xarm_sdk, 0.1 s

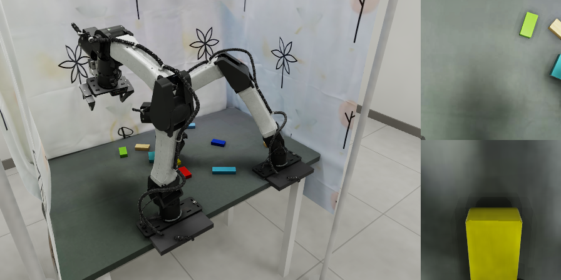R 259 61 28, 0 -1 -100, -8 -100 1, 26. L 272 273 303, 44 -1 -90, -1 -100 1, 94. Camera -703 601 762, 69 -51 -52, -60 -80 0
right.set_servo_cartesian([259.5, 61.3, 28.5, 179.4, 0.2, -4.5])
right.set_gripper_position(231)
left.set_servo_cartesian([272.1, 273.4, 303.2, 179.6, -26.4, -0.5])
left.set_gripper_position(850)

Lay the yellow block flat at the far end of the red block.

right.set_servo_cartesian([254.7, 61.7, 27.5, 179.4, 0.8, -5.0])
right.set_gripper_position(110)
left.set_servo_cartesian([272.1, 273.3, 303.5, 179.6, -26.4, -0.5])
